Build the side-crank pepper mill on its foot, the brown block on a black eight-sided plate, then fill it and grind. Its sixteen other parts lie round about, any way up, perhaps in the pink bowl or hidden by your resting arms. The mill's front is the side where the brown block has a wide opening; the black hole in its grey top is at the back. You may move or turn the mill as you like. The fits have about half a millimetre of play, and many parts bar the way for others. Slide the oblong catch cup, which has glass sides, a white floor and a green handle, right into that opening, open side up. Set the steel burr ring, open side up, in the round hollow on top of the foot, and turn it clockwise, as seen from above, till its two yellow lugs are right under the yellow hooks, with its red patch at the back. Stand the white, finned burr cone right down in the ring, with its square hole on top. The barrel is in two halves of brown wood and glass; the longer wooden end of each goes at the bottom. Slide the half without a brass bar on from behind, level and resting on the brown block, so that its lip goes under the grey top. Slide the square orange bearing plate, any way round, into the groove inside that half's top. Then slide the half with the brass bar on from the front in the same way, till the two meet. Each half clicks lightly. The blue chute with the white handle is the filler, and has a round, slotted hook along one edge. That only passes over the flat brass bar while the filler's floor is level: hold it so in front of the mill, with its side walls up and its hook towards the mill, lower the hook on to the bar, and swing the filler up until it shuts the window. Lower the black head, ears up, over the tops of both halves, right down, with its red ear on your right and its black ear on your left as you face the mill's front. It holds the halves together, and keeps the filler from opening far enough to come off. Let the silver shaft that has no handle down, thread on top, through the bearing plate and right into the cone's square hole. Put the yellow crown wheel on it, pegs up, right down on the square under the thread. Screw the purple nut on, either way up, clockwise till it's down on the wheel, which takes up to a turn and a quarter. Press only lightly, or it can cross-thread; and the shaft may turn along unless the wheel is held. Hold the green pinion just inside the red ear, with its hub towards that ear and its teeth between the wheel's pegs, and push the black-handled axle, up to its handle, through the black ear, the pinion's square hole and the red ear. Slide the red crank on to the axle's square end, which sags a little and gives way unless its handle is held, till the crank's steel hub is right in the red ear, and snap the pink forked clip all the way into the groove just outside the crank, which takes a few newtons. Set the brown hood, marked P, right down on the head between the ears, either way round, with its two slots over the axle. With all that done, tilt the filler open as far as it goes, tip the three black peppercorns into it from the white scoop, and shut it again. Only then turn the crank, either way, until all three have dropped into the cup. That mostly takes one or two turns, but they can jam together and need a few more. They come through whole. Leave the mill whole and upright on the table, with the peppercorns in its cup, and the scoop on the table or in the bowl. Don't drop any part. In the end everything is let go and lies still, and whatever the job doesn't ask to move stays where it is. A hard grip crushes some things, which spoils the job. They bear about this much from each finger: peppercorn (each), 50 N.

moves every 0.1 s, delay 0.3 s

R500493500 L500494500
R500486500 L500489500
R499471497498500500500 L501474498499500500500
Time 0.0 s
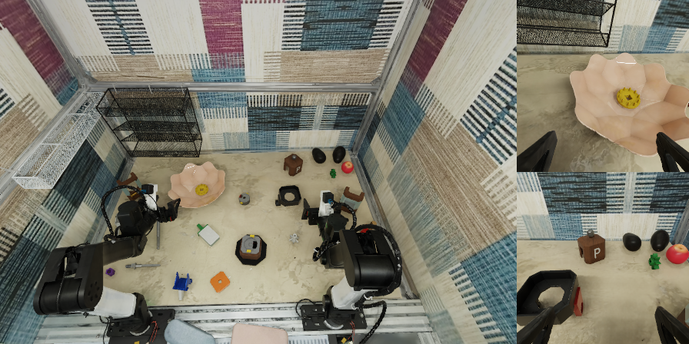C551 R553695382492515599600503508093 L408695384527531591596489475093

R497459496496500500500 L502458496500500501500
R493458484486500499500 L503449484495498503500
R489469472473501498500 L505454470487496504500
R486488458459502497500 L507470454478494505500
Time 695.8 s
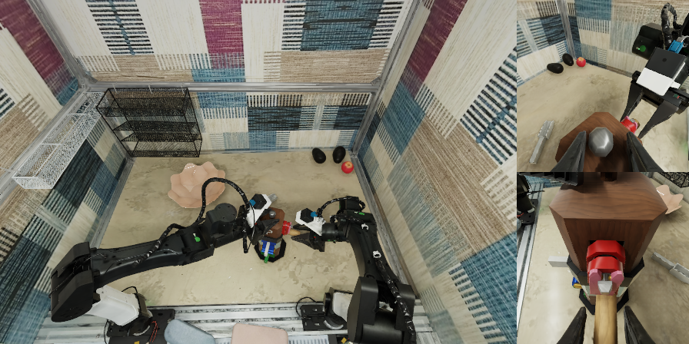C551 R524684339414547521524500597035 L509661346584527547549500413037

R508500499 L494493501
R512496497 L489492498
R517493497 L484490495
R520490495 L480488491
R520490492 L479485490
R517491490 L482483490501499497500
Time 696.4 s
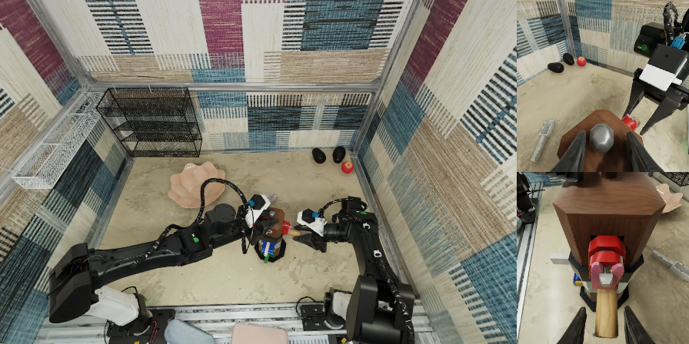C551 R526684339415547522525500597035 L508661345584527547549500413037

R514492489498498499500 L487478492502500494500
R508495489498498499500 L494475496503500493500
R503497491497498499500 L502457501507500486500
R501499493497498499500 L512429507512500477500
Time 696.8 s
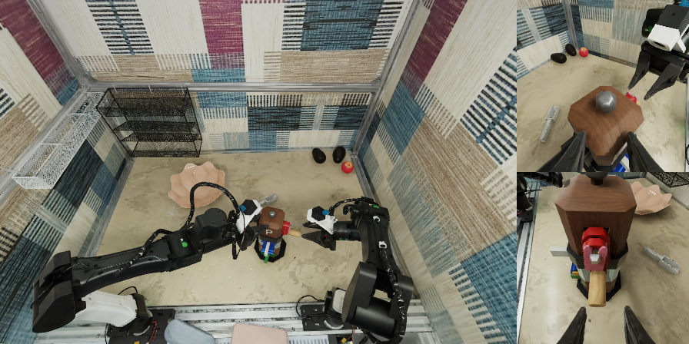C551 R533681339415548524526499596035 L500666341581536547550501413038

R501500495497499499500 L516419510515500474500
R501500497497499499500 L517418510515500473500
R501500497497499499500 L517417511515500473500
R501500498 L517418511515500473500
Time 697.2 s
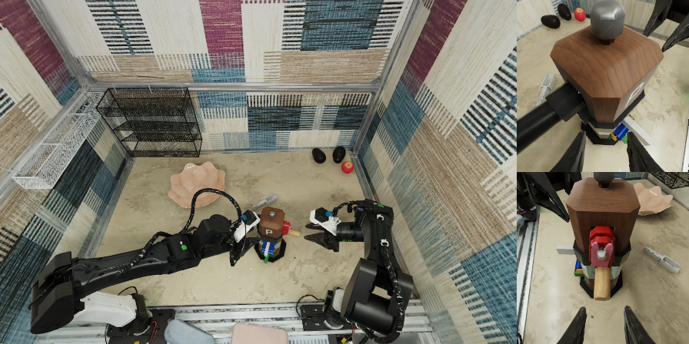C551 R534680338415547523525498597035 L495678338574551543550501413038

R501500498 L517423510514500474500
L515438509513499478500
L512456508510499483500
L510470506507500487500
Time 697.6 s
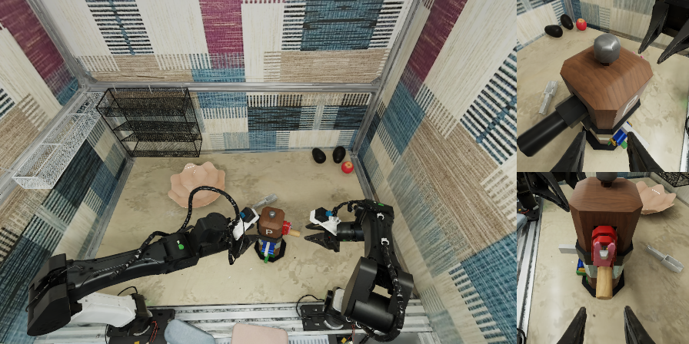C551 R534679337415548521524500597035 L496669339578543545550501413038

L508476506506500490500
L507480504505500491500
L506484504504500493500
L504488503503500495500
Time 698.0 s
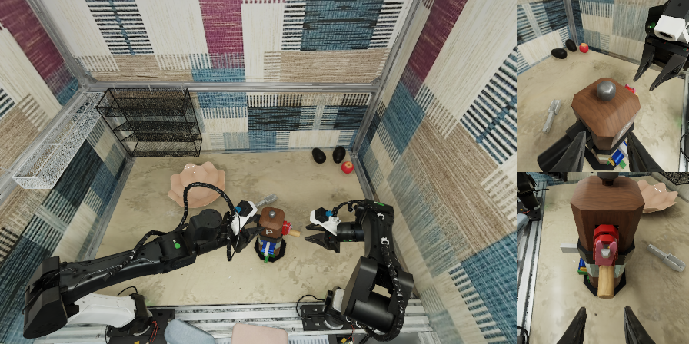C551 R534679337415549521524501597035 L498662340581533547550500414038

L503493502502500497500
L502497501
hold
L501502500
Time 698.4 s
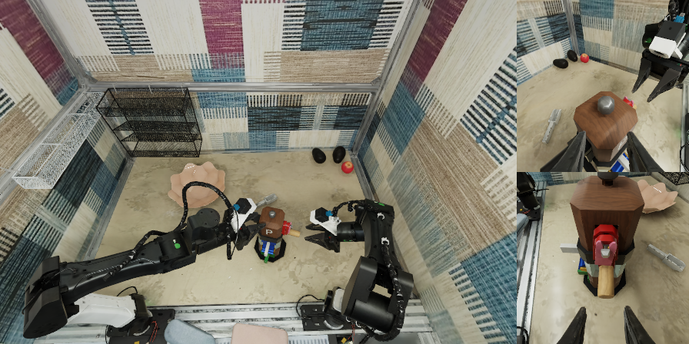C551 R534679337415549521524501597035 L499658341583528548550500414038

L500503500
L500502500
hold
hold
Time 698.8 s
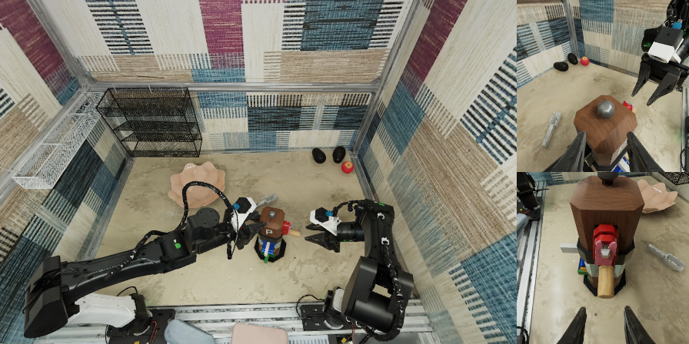C551 R534679337415549521524501597035 L499658341583526549550500414038

R505500501500503499500 L494500496
R510499502499505498500 L489498493
R522498504497511496500 L475497482498499500496
R531498505494515494500 L462496472496499500500
R524509500488513497500 L460517467485494498500
R512521495483508502500 L467540467475490497500
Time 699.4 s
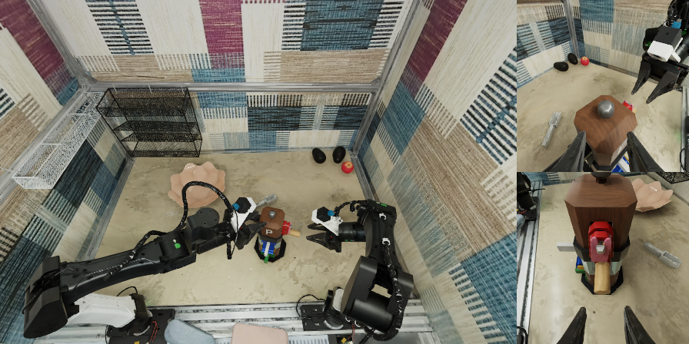C551 R536679338416549524528500596035 L498657341583526549550500414037

R490540487476500510500 L478570470462486497500
R474555481472494515500 L483587475454482497500
R467558480474491516500 L485587477451479494500
R468552483478491515500 L486581477451477492500
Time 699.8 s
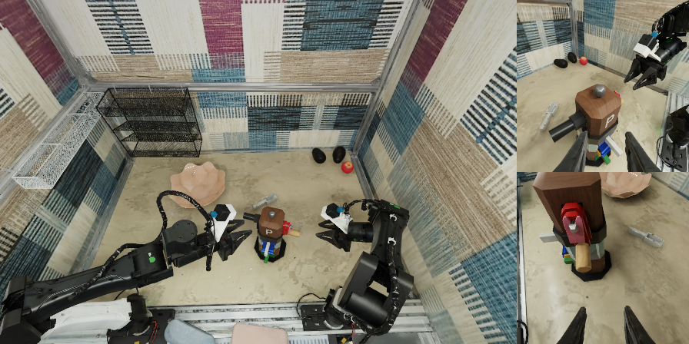C551 R544681339421553530540507591035 L488656331584525549553486416034

R478536491487494511500 L488577479453476491500
R484524497492497508500 L490573480455476490500
R491511500498500505500 L499560491465480491500
R493505500500501503500 L508549501475484492500
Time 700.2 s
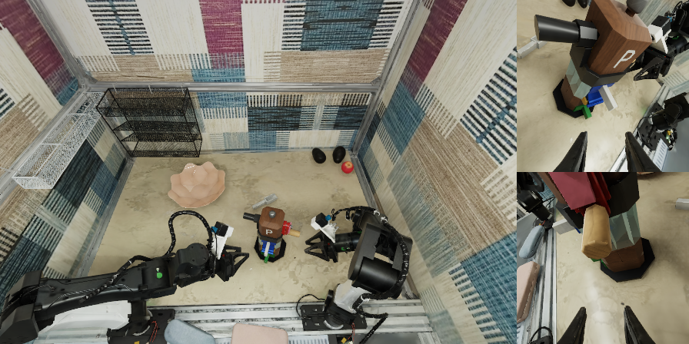C551 R534700331410543504525544586035 L485685321576548545566447446034

R495502499 L519535510486489493500
R495501498 L524526513492494494500
R495500497498501502500 L524519515497497495500
R495500497498501502500 L526511515499499494500
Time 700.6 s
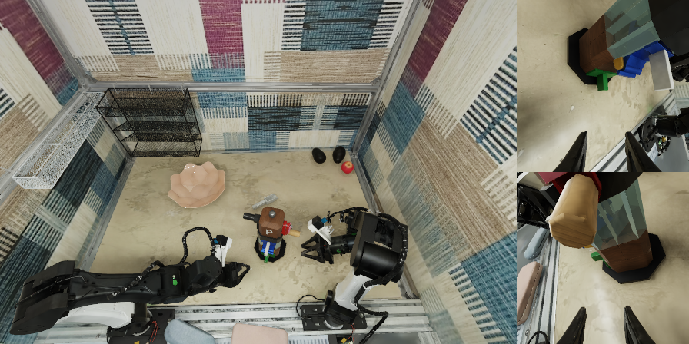C551 R533703332409541503523545586035 L486702319570558542570434474034

R496500498 L523503512501500494500
R497500499 L516501508501501495500
L508499504501500497500
L503500501
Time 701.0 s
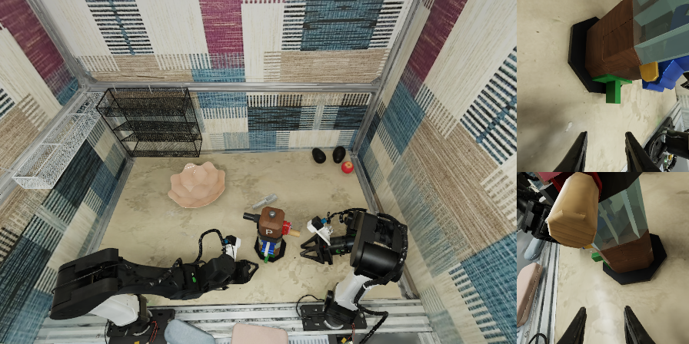C551 R532703331408540503523546586035 L494712323569558542570431480034

hold
L498503499
L497504499
L497504500
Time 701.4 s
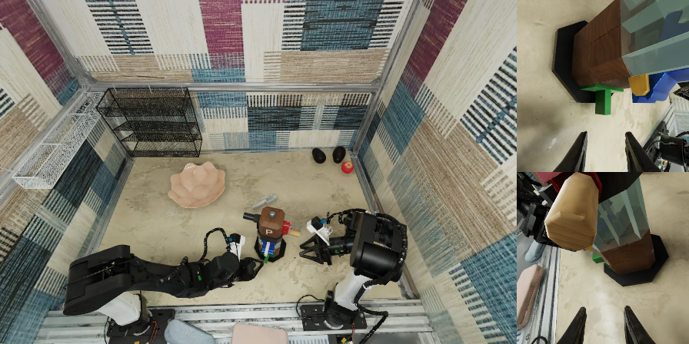C551 R531703331408539504523547585035 L496711324572555543567429480034

L497504500
L497504499
L497504499
L497504499
L497503500
L497503499
L497503500
L500506501
L504508503499501501500
L510512506
L517510509
L523504511501502497500
